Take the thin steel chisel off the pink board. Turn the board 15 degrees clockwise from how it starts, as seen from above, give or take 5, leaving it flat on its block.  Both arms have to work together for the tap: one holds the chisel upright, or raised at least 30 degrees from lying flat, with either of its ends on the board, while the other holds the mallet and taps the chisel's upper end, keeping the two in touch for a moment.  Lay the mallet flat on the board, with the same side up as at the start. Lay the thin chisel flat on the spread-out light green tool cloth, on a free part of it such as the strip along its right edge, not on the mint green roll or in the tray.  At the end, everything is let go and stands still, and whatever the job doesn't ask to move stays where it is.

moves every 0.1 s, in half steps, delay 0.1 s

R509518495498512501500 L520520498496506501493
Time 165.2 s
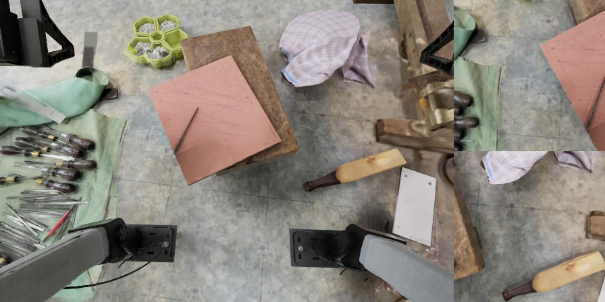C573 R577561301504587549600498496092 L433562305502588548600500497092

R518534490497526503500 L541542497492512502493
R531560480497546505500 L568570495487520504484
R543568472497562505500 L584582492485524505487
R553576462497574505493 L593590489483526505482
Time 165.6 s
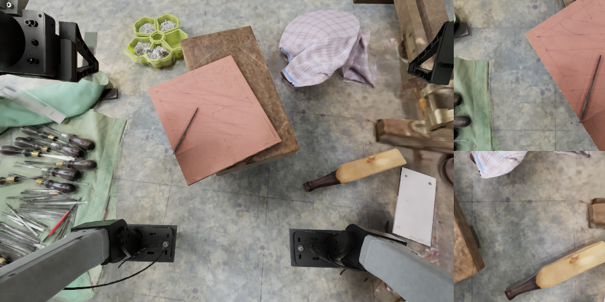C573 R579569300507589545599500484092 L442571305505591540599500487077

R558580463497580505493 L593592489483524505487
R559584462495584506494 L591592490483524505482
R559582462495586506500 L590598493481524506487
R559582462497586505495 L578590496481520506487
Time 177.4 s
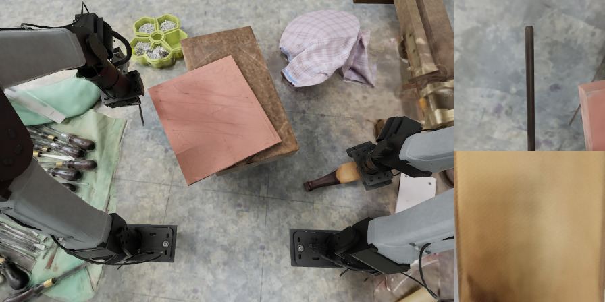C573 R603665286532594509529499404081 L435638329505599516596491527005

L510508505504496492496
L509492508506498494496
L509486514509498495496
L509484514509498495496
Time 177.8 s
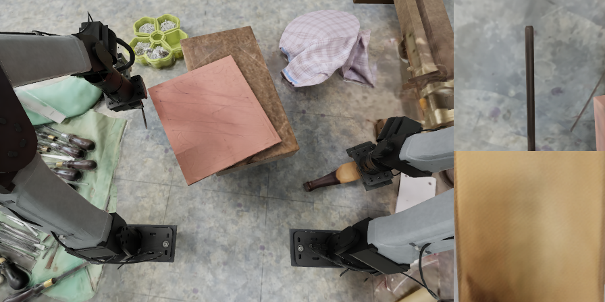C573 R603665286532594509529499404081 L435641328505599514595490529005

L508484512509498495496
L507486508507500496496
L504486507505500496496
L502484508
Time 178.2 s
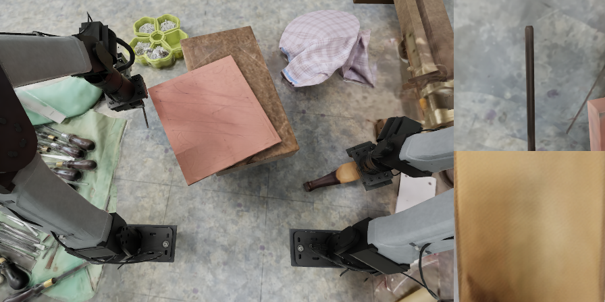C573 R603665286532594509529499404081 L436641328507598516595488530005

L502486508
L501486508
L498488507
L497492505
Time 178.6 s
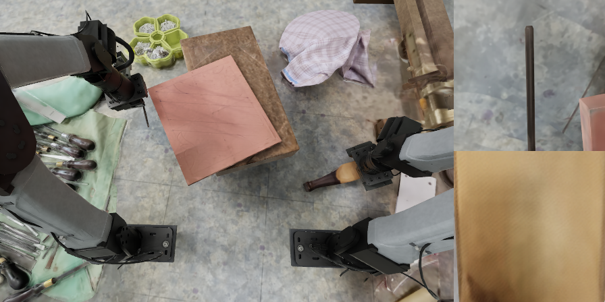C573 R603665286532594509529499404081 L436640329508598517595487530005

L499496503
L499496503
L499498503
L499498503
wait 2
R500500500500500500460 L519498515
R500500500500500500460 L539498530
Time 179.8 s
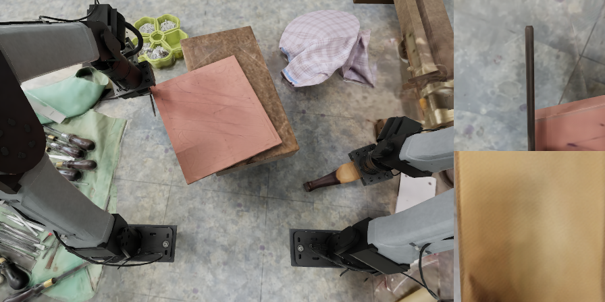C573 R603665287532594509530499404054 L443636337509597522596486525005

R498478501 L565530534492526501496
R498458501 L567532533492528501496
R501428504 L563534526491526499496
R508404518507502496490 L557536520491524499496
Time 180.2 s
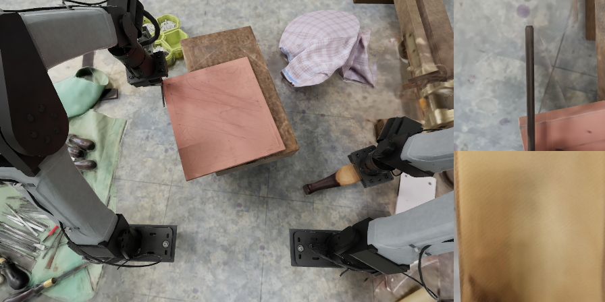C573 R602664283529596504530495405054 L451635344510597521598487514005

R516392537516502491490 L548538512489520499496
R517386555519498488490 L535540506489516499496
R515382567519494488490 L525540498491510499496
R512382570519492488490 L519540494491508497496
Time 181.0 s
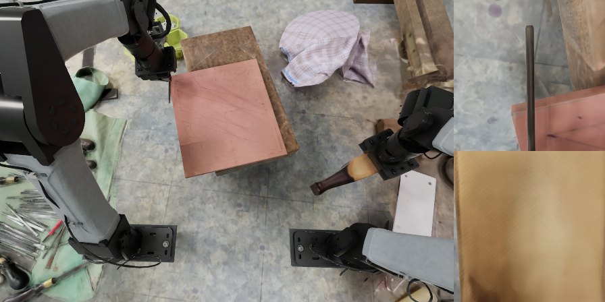C573 R596638287526596504541493409054 L457633345512598515599487505005

R466366597520452491490 L520432496525516492496
R465378589521456493490 L527452487529518491496
R465390576521462493490 L529484478523520493496
R463394570522458495490 L538500469520522491496
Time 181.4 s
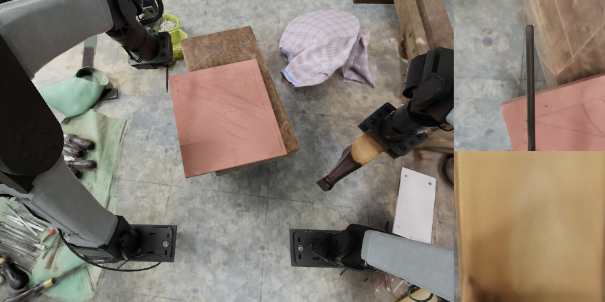C573 R589625297524596512562494422054 L459621347517593532598483498005

R459392570522454495490 L549498468527526492496
R458396568522448495490 L557490467532528490496
R459400563522446497490 L557488467534530489496
R459406557520444498490 L556496465532530490496
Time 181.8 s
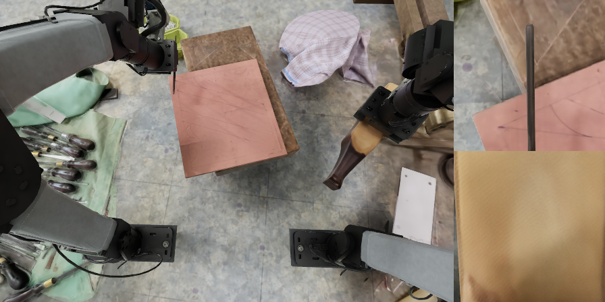C573 R583617303519597517578496438054 L465617345526584548597480483005

R457410556520444498490 L556504464531530490496
R453410557521442500490 L555510462531530490496
R450412556521442500490 L555510462531530490496
R449416552519442500490 L555512462531530490496
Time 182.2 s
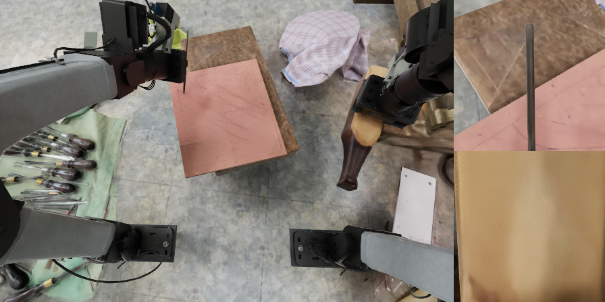C573 R577611308512597523592497460054 L473614343538567563592480466005

R447422550517440501490 L556512464531530492496
R445426551517440501490 L555514462531528492496
R442430550516440503490 L555514462531528492496
R440430548516440503490 L554516460531528492496
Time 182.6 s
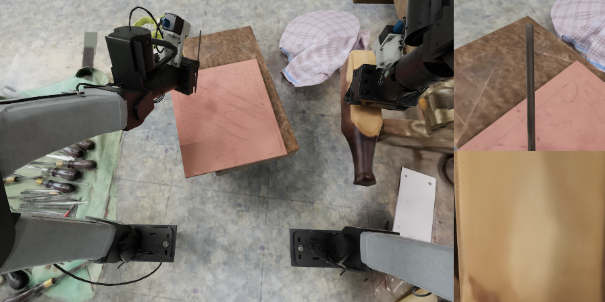C573 R570606312505596526599498487054 L481611341551547572585484450005

R438430549516440503490 L553524462530528495496
R428426552518442505490 L552542460526528496496
R423424554518444505490 L551552461522528497496
R413424557516452505490 L542560466513524500496
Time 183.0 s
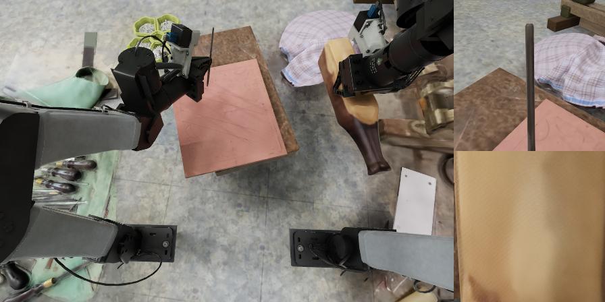C573 R562602317497597525599499515054 L490606338563521575577495437005

R409426556516462505490 L531564471503518503496
R407428557517468507490 L523562474501514504496
R429436541517478507490 L516554478499510504496
R431436541517480507490 L511562482494508506496
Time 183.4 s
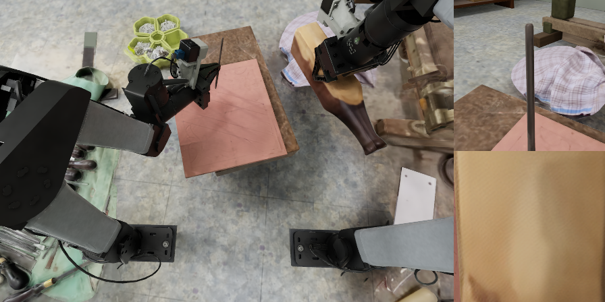C573 R550598324491597524594500534054 L494608336569512571572500431005

R425436542515480508490 L507564483492506507496
R411434551515476508490 L506566486491504505496
R429438539515482508490 L505560484491504505496
R428438537515482508490 L505552484489504506496
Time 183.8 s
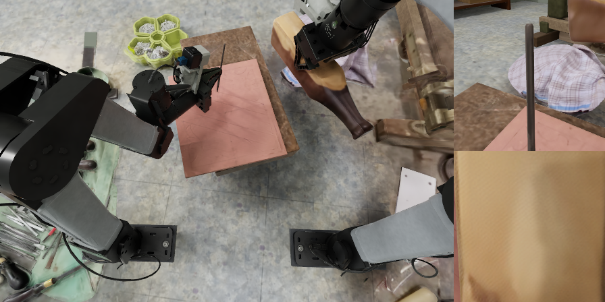C573 R540596330489597523590500543054 L495612336570511571571500430005

R424434537515480508490 L505544484489504506496
R410432547516476510490 L504538486491502505496
R429438533516482510490 L504538486491502505496
R436440529516484510490 L504540486491502505496
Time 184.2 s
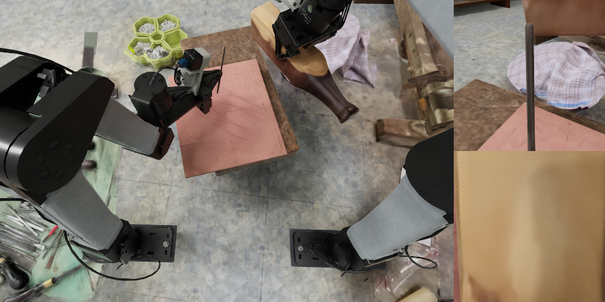C573 R530594335487597522586500552054 L495613335570512570571500429005

R441436527513484508490 L503534489493502504496
R436434531516484510490 L500520494
R439438526516484510490 L501506497
R456444514514488510490
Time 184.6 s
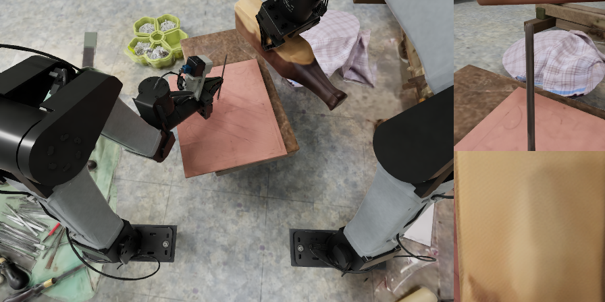C573 R522592339485597521582500557054 L495618334570516569570498429005

R462444512514490510490
R464444511514492510490
R462442512514490510490
R461444508514490510490
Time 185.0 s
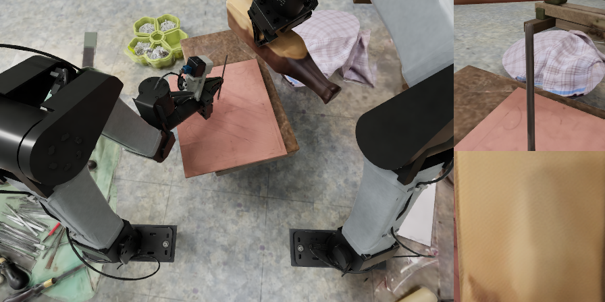C573 R519592341484597521580500560054 L495618334571516569570499429005

R463446508512490511490
R468446506512492511490
R468446506514492510490
R466446506514492510490
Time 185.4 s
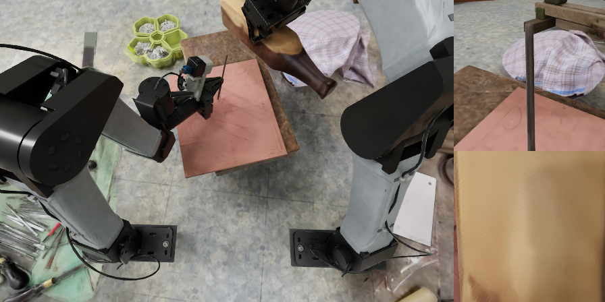C573 R517591343484597520579500562054 L495618334571516569570499429005

R469446501512492511490
R473448500512494511490
R479450498512494511490
R480450498514496510490
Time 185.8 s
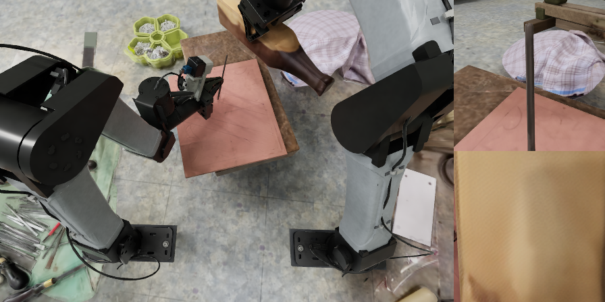C573 R515591343484597520578500563054 L495618334571516569570499429005

R480450498514496510490
R480450496512496511490
R482452495512496511490
R489454497511496509490
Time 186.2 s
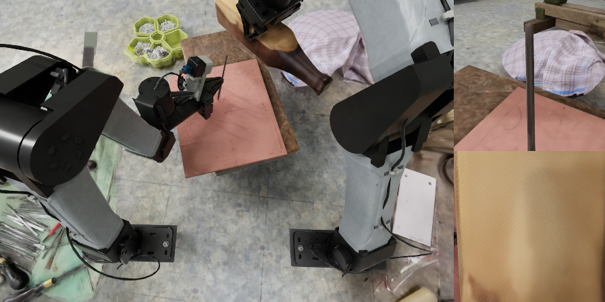C573 R514590343482596521577501564054 L495618334571516569570499429005

R496464495508498506490
R499466498508500506490
R501470497508500504490
R502478499505500503490
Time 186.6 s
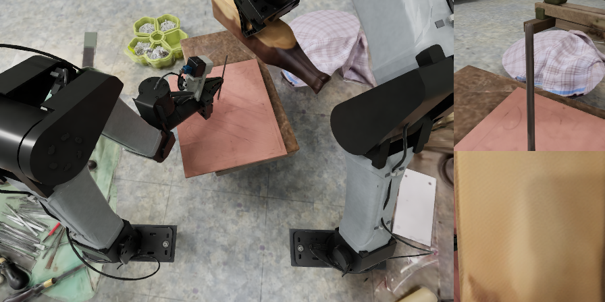C573 R512587343479595522576501564054 L495618334571516569570499429005

R503488501
hold
R502510499
R504512499
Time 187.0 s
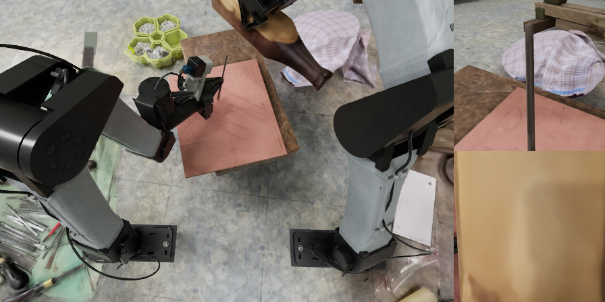C573 R512583343478594526576500565054 L495618334571516569570499429005

R502512499
R502510499
R502510499
R501510502
R501508504
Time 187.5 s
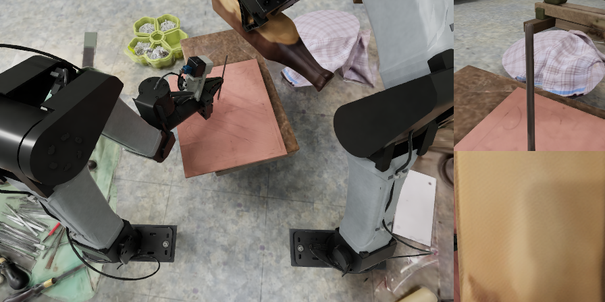C573 R512583343478594525576501565054 L495618334571516569570499429005

R501508502
R499508503
R481510487 L498504501
R464510474 L500510500
R449514457 L500510500
R441504445 L497508499
R458500459504506501490 L497508499
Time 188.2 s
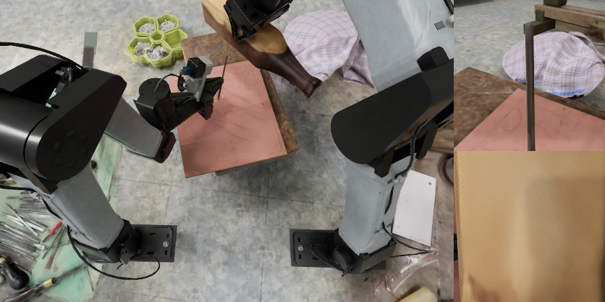C573 R506589340478595521574502567054 L496618334571515569570499428005

R480506475506508500490 L497508499
R499518492504510499490 L497508499
R508528498501510497490 L497508499
R510516499503508495490 L497508499
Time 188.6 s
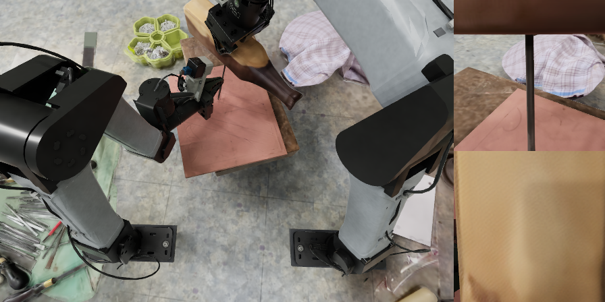C573 R499592336476594523574502568054 L496618334571515569570499428005

R513512496500508494490 L497508499
R515512495498506494490 L497508499
R515512495498508494490 L497508499
R513512496498506494490 L497508499
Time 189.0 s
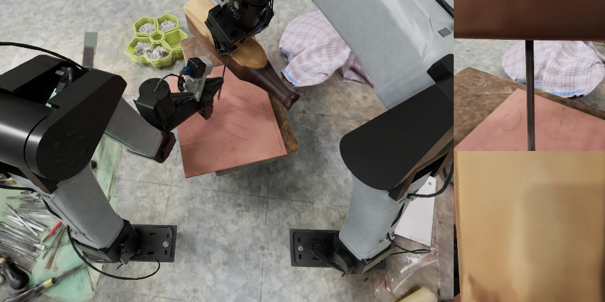C573 R499592336475594524574502567054 L496618334571515569570499428005

R513512496498506494490 L498506501
R513512496498506494490 L497506499
R511512496498504494490 L498506501
R508512499498504494490 L500506500
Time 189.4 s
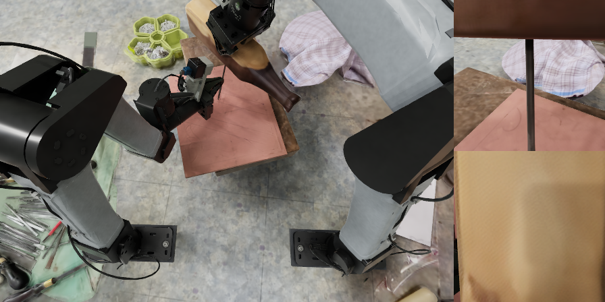C573 R500592336476594525575502566054 L496618334571515569570500428005

R506510500 L500506500
R504510501 L498506501
R504510501 L498506501
R504510501 L500506500
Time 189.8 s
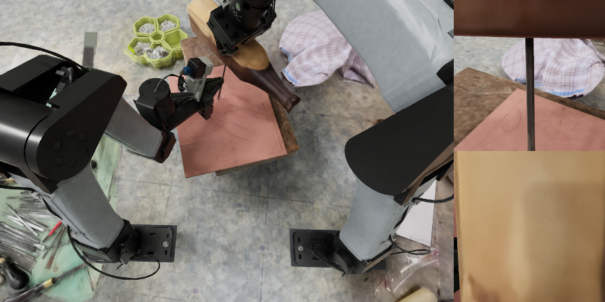C573 R500592336477594525576501565054 L496618334571515569570500428005

R504510501 L500504500
R504510499 L500504500
R502510499 L498504501
R502510499 L498504501
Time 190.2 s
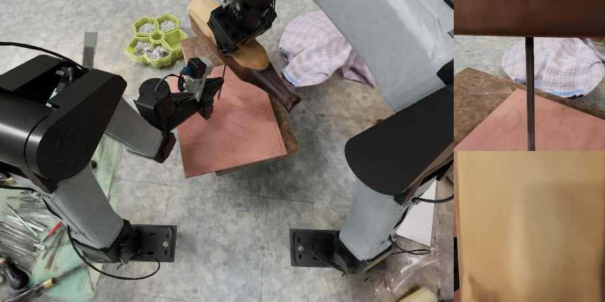C573 R500592336477594526576501565054 L496618334571515569570500428005

R502508499
R502508499
R502508499 L500504500
R500508500 L500504500
R499508498
R499508498
R500508500
R500508500
R500506500
R500506500
R498506501
R498506501
R498510501
R500512500
R499512498
R499512498
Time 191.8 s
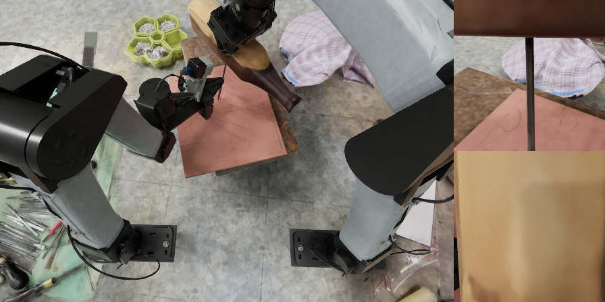C573 R500592336478594526576500565054 L496618334571515569570500428005

R499512498
R499512498
R499512498
R499512498
R499512498
R499512498
R499512498
R499512498
R499512498
R499512498
R499512498
R503488491
R508464485
R523450493
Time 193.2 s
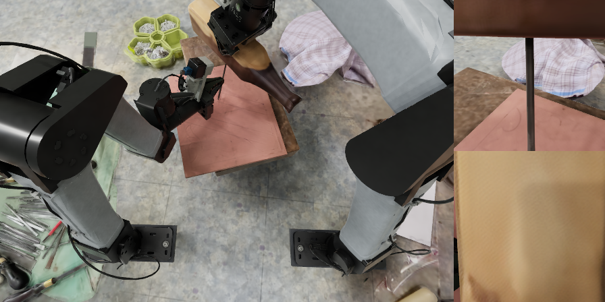C573 R501592335479594525576500564054 L496618334571515569570500428005

R530436509504498505490
R536432526509496510490 L489478487503502497497
R540430534512496513490 L478454478509506495496
R520432531517496515490 L471442469505504496496
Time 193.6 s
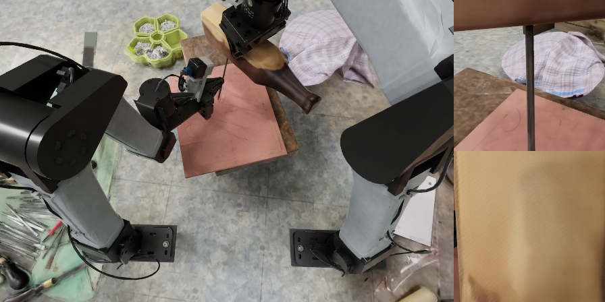C573 R509591333486597517577500563054 L495618333571515569569500428005

R498430521520494517490 L470434472502502499496
R478436511522492518490 L466422473503496501496
R466446506521492519490 L461408475505494503496
R458472494521492519490 L438410484504488507496
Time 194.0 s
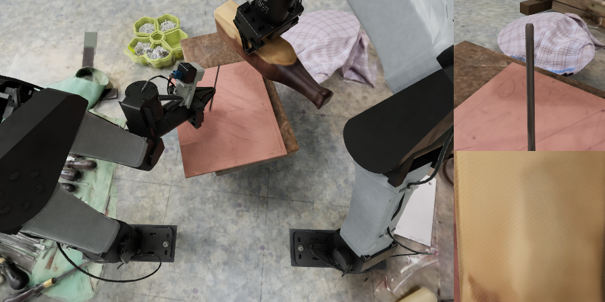C573 R513593337487598517578500562054 L490618326570527566570492429005

R452484482518494517490 L419416496504486511496
R447492471519494519490 L402436502500484515496
R442486468521496521490 L395446506500484519496
R441482473524498522490 L394446515502486520496
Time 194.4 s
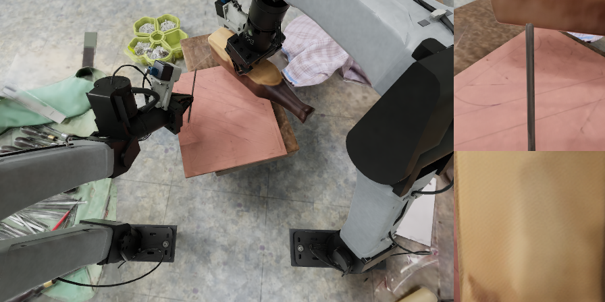C573 R509609333488598514576500565054 L474619320559547566579483441005

R438484476524500522490 L393434527505488523496
R440488481521502521490 L391434534508490525496
R438490484521502521490 L389436535507490527496
R446476496521502521490 L386440536505492530496
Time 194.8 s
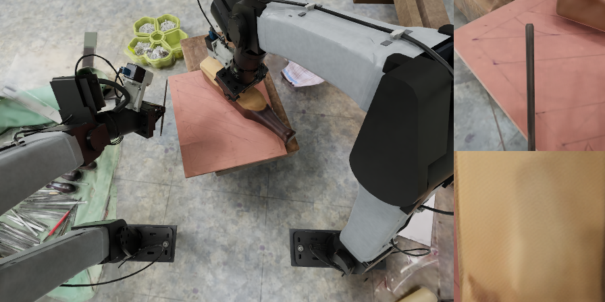C573 R503623327487598516576500565054 L456624316546567558587478456005

R454466506519502521490 L380448538502490533496
R465466509517500520490 L372460538499490536496
R469474510514500519490 L367468536495488537496
R473468507511498515490 L366474534493488538496
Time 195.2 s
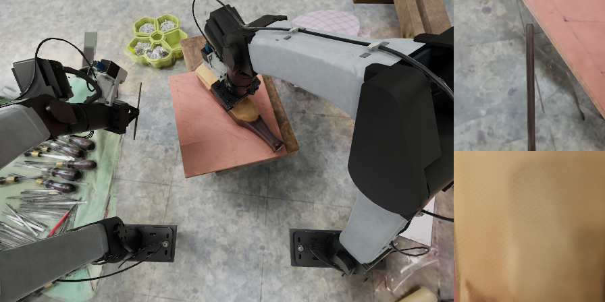C573 R500628326485597521576498564054 L438625314535580548592480467005

R475468506509498514490 L363478533492488540496
R475468506506498513490 L371490528487486540496
R475468506506498513490 L378500524485486540496
R473468507506498513490 L388528517486486534496
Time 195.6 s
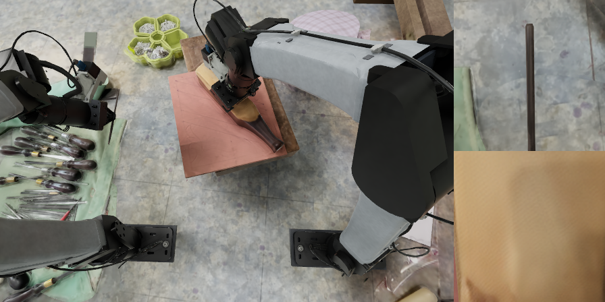C573 R500628326484596522576498564054 L421630313521592534597486479005

R473468507506498513490 L392550511486484530496
R475468506506498513490 L408574506487484525496
R477468507508500512490 L421582508488484523496
R479470507507500510490 L434584510491486519496
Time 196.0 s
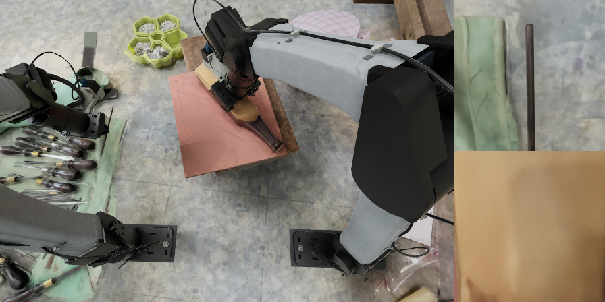C573 R499628326483596522576498564054 L410646308511598518599491489005

R485470505505500509490 L442586508493484517496
R491472505504500507490 L452570515500488515496
R496472508506500506490 L462558520506492513496
R499474509506500505490 L467522527511496513496
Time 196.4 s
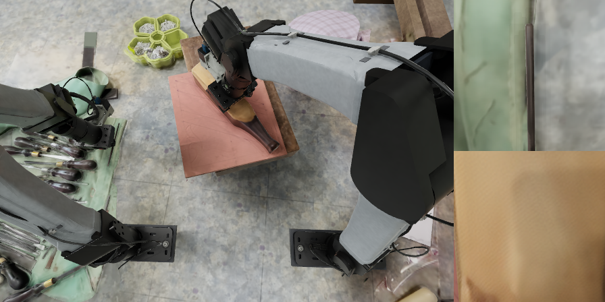C573 R497628325481596523576500564054 L406664305507599509600494494005

R499478509 L472498526512496511496
R501488508 L471480528514496510496
R502496508 L470476532514498510496
R502498506 L472476532513498508496
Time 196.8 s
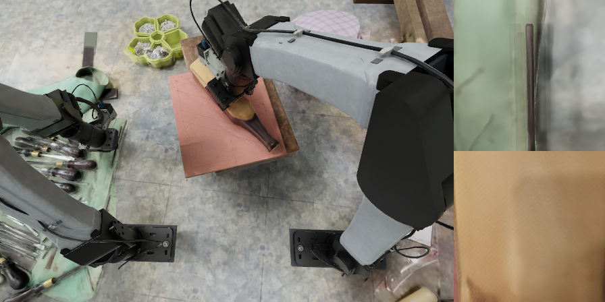C573 R497625326479595524576500565053 L406669305506600508600495495005

R499498504 L472476532514498510496
R499498504 L474478531513498508496
R499498504 L481478525511498507496
R499498504 L484478522508500506496
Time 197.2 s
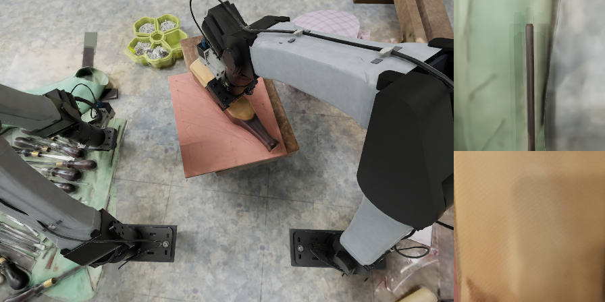C573 R497625326479595524576500565053 L404669306504599510600497496005

R497496503 L486480521508500506496
R497496503 L489486518506500505496
R497498503 L493492513
R499498503 L496496508
